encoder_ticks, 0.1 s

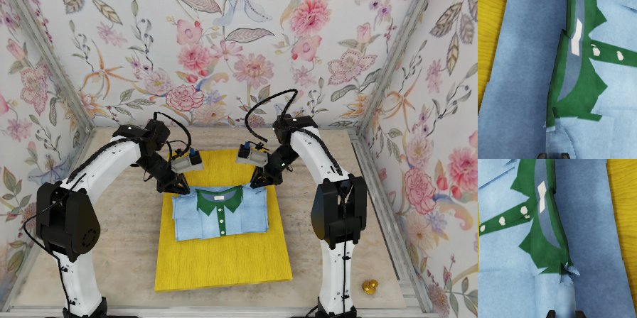R joints 13 121 113 -84 -39 -71, 365 -111 163, -16 61 -78, 97 -3 -23, 12. L joints -17 113 101 -74 34 54, 345 95 155, -10 -55 -83, -95 -21 25, 9. Camera -133 -64 877, 64 0 -77, 0 -100 0
2201,3419,3335,1091,1607,1243,12,1851,3332,3202,1209,2437,2667,9

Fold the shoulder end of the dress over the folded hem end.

2191,3435,3363,1083,1581,1244,22,1857,3342,3228,1225,2490,2681,22
